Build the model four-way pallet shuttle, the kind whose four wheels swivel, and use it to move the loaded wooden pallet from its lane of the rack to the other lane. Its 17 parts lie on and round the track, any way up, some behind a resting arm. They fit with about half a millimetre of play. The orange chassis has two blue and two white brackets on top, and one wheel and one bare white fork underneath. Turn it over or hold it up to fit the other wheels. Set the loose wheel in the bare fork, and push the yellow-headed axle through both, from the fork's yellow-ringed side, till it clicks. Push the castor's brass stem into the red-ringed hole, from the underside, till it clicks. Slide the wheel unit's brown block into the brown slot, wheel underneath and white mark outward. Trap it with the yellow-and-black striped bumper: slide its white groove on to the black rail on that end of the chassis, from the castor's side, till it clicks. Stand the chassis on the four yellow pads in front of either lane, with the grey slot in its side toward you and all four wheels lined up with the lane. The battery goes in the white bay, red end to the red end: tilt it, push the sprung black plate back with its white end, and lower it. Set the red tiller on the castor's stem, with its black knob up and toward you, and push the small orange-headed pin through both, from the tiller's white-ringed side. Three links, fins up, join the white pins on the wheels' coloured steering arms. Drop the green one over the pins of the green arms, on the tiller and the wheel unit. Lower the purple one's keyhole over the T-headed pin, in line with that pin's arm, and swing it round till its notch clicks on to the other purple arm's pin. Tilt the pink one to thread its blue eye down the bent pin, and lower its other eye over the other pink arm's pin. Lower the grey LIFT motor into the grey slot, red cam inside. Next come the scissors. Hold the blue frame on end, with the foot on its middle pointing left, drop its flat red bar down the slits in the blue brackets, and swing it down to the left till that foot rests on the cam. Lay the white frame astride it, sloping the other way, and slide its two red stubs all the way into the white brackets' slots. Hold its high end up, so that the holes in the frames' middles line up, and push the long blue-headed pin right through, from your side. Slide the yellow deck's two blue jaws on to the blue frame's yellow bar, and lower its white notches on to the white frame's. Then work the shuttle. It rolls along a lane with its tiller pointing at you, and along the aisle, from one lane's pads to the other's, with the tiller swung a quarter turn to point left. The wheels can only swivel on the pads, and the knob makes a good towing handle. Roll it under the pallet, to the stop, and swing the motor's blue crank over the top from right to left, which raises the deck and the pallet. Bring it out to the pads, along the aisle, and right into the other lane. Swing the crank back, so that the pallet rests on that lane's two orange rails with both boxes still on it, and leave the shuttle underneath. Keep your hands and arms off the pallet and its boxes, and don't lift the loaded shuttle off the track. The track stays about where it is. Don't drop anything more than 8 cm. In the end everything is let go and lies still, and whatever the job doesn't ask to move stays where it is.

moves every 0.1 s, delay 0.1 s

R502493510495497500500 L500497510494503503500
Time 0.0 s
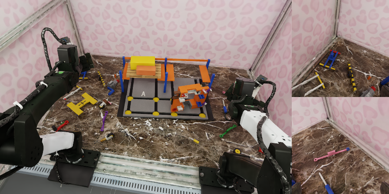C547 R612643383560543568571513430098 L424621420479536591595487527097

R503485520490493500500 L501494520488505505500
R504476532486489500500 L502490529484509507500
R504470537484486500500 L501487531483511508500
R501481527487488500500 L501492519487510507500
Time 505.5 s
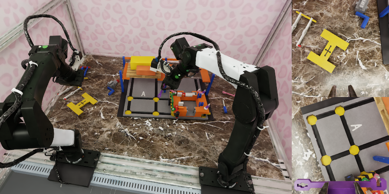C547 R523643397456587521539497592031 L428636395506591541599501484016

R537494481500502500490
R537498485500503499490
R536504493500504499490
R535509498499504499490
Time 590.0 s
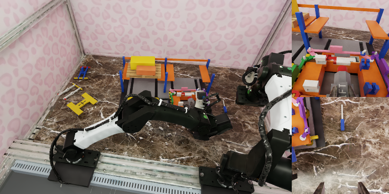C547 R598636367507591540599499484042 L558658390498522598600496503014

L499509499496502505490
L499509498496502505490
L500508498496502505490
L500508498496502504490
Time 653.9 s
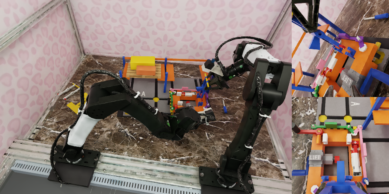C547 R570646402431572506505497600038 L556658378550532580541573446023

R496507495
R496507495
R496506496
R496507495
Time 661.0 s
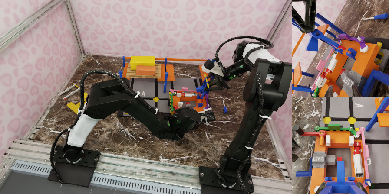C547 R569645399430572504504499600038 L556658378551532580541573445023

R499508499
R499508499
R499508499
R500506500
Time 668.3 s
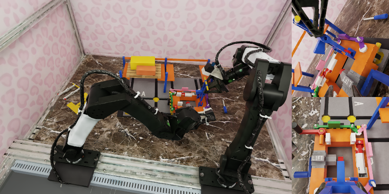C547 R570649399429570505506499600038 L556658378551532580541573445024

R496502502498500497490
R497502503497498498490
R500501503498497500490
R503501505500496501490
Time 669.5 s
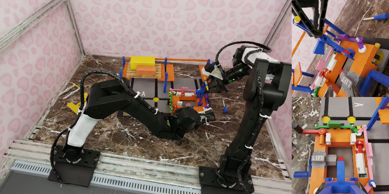C547 R569649400428569505505499600038 L556658378551532580541573445024

R499502501500499497490
R499502501500499497490
R499502501501498497490
R499502501501498497490
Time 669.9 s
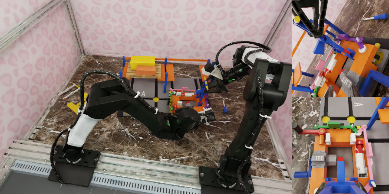C547 R569649400428569505506500600038 L556658378551532580541573445024

R499502501501498497490
R499502501501498497490
R501501501501499498490
R502501502
R501501501502501497490
R500501500503502496490
R498501499502503495490
R496501499500502494490
R497501503497500496490
R498501504495499499490
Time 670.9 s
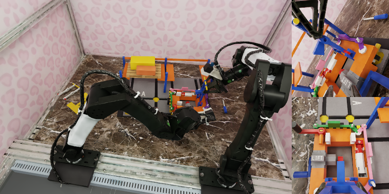C547 R569649399430571507508498600038 L556658378551532580541573445024

R502501505496497502490
R504500505498496505490
R505500501503495504490
R504500498506494503490
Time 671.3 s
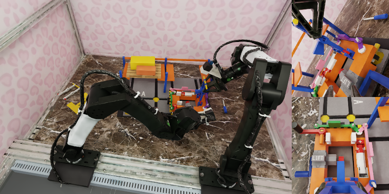C547 R569649401429571503507502600038 L556658378551532580541573445024

R500500495507494499490
R497501494506495496490
R498501496503498496490
R499501500500500497490
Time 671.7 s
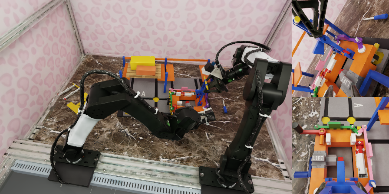C547 R569649400428569504505499600038 L556658378551532580541573445024

hold
hold
hold
hold
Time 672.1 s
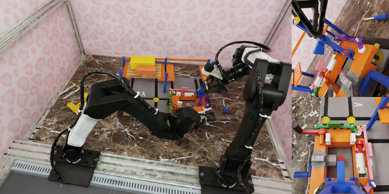C547 R569649400428569504506499600038 L556658378551532580541573445024

R499498501501499497490
R499496501501499497490
R499494502501499497490
R499491501
R499489501
R499487501
R500484501
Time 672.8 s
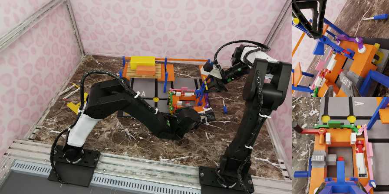C547 R569649400429571504505500600038 L556658378551532580541573445024

R500482501
R500481500
R500481500
R500483499
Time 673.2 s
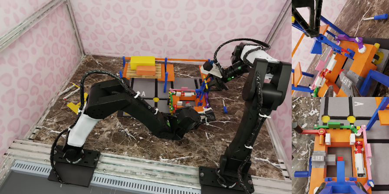C547 R569648400430572504504499600038 L556658378551532580541573445024

R500484499
R499486499
R499486499
R499486500
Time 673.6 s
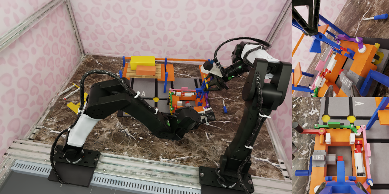C547 R569647400431572503504499600038 L556658378551532580541573445024

R499487499
R499488499
R499492499
R499493500
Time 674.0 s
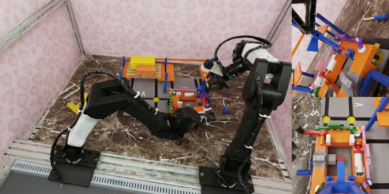C547 R569645400431572503504500600038 L556658378551532580541573445024

R498494500
R498495501
R499496501
R499496501
R499496501
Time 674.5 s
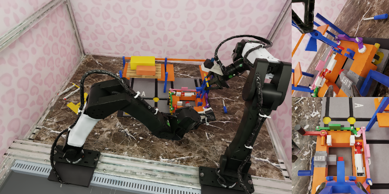C547 R569645400431572503504500600038 L556658378551532580541573445024

R499497500
R499498500
hold
hold
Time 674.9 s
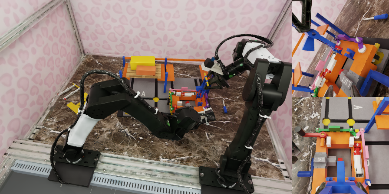C547 R569643400430571504504499600038 L556658378551532580541573445024

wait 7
R501503501499500500490
R502505501
R501507501
R501509501
R500511501
R501512501
R501511501
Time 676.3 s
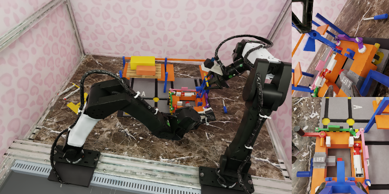C547 R569644400430571504504498600038 L556658378551532580541573445024

R501510501
R500509501
R500509500
R500509500
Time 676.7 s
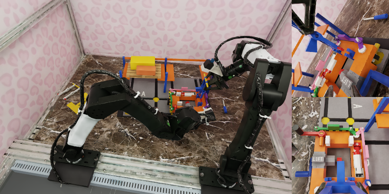C547 R569645400430571505504498600038 L556658378551532580541573445024

R500509500
R500509500
R500509501
R501509500
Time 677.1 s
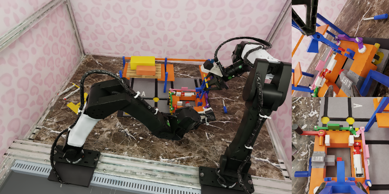C547 R569646400430571505504498600038 L556658378551532580541573445024

R501509500
R500509500
R500509500
R500509500
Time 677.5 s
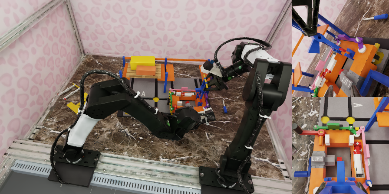C547 R569647400430571505504498600038 L556658378551532580541573445024

R500508500
R500508500
R501507500
R501507500
R500507500
R500507500
R500506500
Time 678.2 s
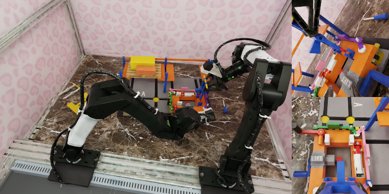C547 R569648401430571504504498600038 L556658378551532580541573445024

R501503500
R501503500
R500503500
R500503500
hold
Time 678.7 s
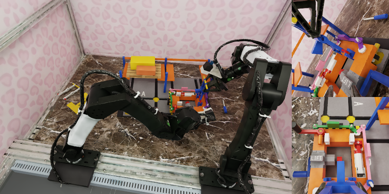C547 R569649401430571504505499600038 L556658378551532580541573445024

R501498499
R501498499
R501498499
R500498499
R500498499
R500498499
R501498499
R501498499
R500498499
R500498499
R500498499
R501498499
R500499500
R500500500
R500501500
R501502500
R501503501
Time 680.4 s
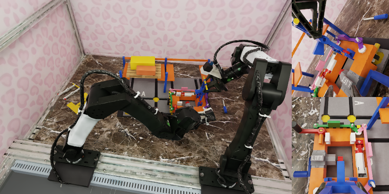C547 R569649400430571503505500600038 L556658378551532580541573445024

R501504501
R500504501
R500503501
R501501502
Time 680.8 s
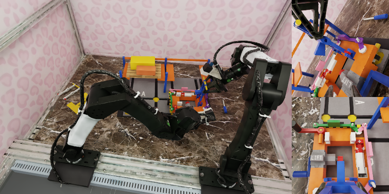C547 R569650400430571503505500600038 L556658378551532580541573445024

R501501502
R501501502
R500501502
R501501502
R501501502
R501501502
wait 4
R500503501
R500505500
R500507500
R500508500
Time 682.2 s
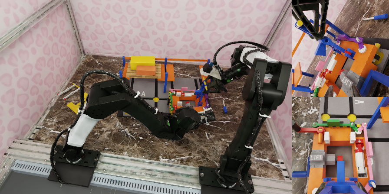C547 R569651400430571504505499600038 L556658378551532580541573445024

R500507499
R500506499
R500504499
R500503499
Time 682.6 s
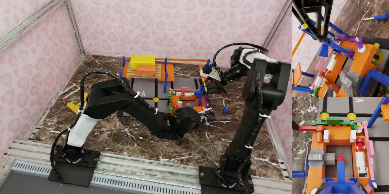C547 R569652401430571504505499600038 L556658378551532580541573445024

R500502499
R500502499
R500502499
R500502499
R500502499
R500502499
R500502499
R500502499
R500502499
R499502499
R500502499
R500502499
R500502499
R500502499
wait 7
R500501500499500500508
R500501501
R496502501
R491502501
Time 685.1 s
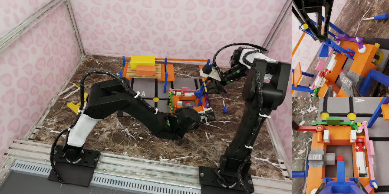C547 R569652400430571504505499600039 L556658378551532580541573445024

R488502502
R485503502
R486502501
R485503501500499500508
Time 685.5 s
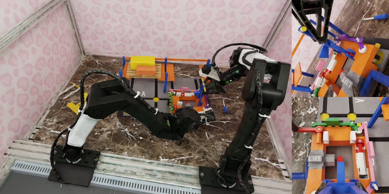C547 R568652400430571504505500600039 L556658378551532580541573445024

R486503502
R489503502
R490503502
R491503502
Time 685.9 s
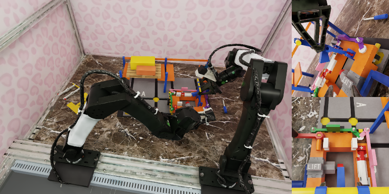C547 R563653400428570503504500600039 L556658378551532580541573445024

R492503502
R495502502
R499500502
R502499502501501497500
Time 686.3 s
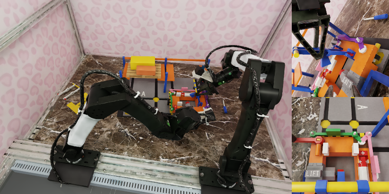C547 R560655401428569502503501600039 L556658378551532580541573445024

R503498502501501497500
R503498502501501497500
R504498502501501497500
R504498502501501497500
R503498501
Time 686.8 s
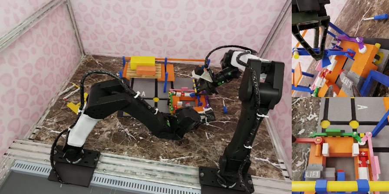C547 R560655401428569502504501600039 L556658378551532580541573445024

R503498501
R503498501
R502498501
R501498501
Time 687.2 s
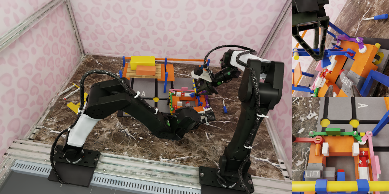C547 R560655401429571502504501600039 L556658378551532580541573445024

R501498501
R501498501
R500498501
R500498501
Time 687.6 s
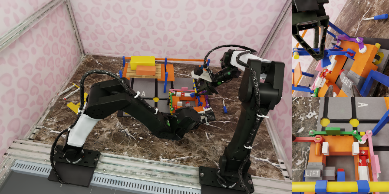C547 R560655401430571502504501600039 L556658378551532580541573445024

hold
hold
R500498501
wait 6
R496502500
R492506500
R489508499
R486511498
R484513498
R483515498
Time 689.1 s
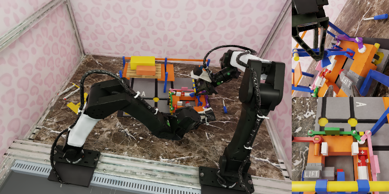C547 R560655401431572504505499600039 L556658378551532580541573445024

R483516498497500501500
R484517498497499502500
R486516498497500502500
R487516497497500502500
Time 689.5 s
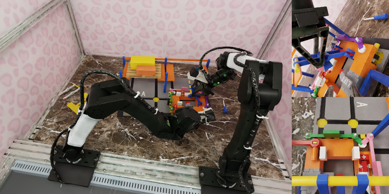C547 R557657402431572504504498600039 L556658378551532580541573445024

R487517497497500502500
R488517496497500502500
R490515496497500502500
R492513496496500502500
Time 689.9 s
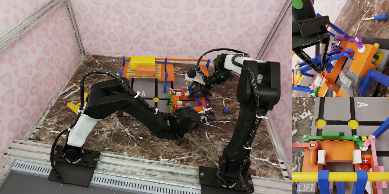C547 R555659402431572505505498600039 L556658378551532580541573445024

R494511496496500502500
R494510495496500502500
R494510495496499502500
R494511495496499502500
R495510495496500502500
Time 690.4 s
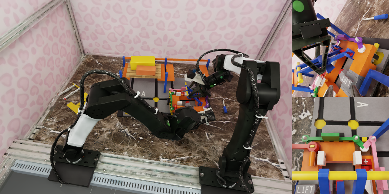C547 R554660402431572505505498600039 L556658378551532580541573445024

R495509496496500502500
R496507496497500502500
R499505497497500501500
R500502497
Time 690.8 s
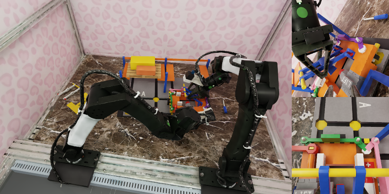C547 R552662401430572503504499600039 L556658378551532580541573445024

R501500498
hold
hold
R501498499
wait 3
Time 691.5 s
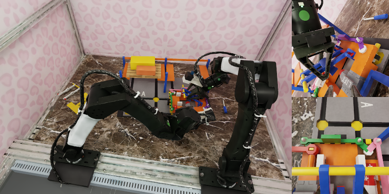C547 R552663401430571502503500600039 L556658378551532580541573445024

hold
hold
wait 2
R501499501
R501499502
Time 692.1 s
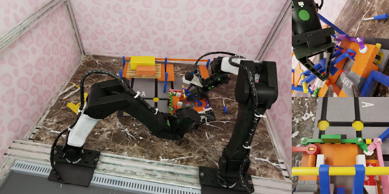C547 R552663401430571501503501600039 L556658378551532580541573445024

R501499502
R501499502
R498503501
R496508500
R495512500
R493516499
R494514499
R495514499
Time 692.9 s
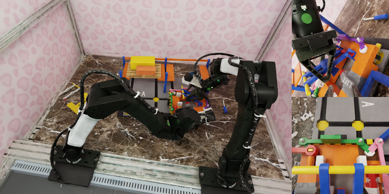C547 R551664401430571502504501600039 L556658378551532580541573445024

R495515500
R495516499
R495517499
R495518499
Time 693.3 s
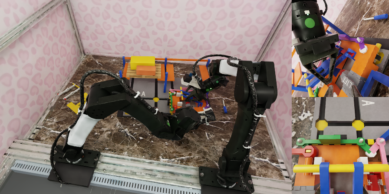C547 R550666401430571502504501600039 L556658378551532580541573445024

R495518499
R496516499
R497513499
R498511498
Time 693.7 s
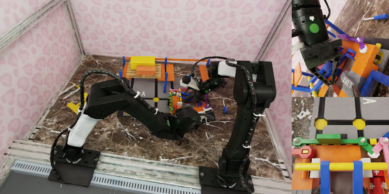C547 R550668401430571502504501600039 L556658378551532580541573445024

R498510498
R498509499
R498509499
R498507499
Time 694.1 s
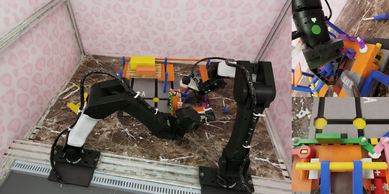C547 R550669401430571502504501600039 L556658378551532580541573445024

R498505499
R499503499
hold
hold
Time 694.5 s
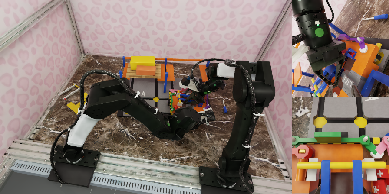C547 R549670401430571502504501600039 L556658378551532580541573445024

hold
R500501499499500500514
R500501499499500500513
R500499500500500501508
R498495501
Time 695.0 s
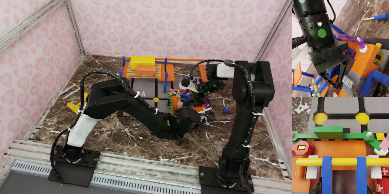C547 R550672400431573501504503600050 L556658378551532580541573445024

R497494501
R497494501
R501488502
R505482502
R511474502
R516467503502501502500
R517464503503500502500
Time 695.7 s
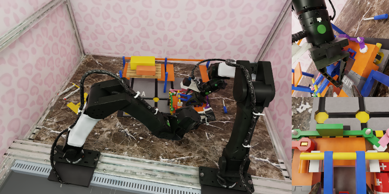C547 R552670400431573500505504600050 L556658378551532580541573445024

R515463500503500502500
R508469499503499502500
R502475499503499502500
R499481500503499502500
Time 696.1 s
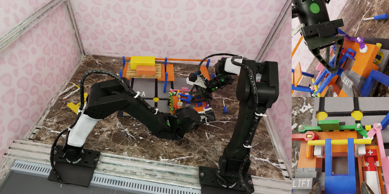C547 R557665400431573501506504600050 L556658378551532580541573445024

R498484501503499502500
R498484503504499502500
R498484503504499502500
R498485503504500502500
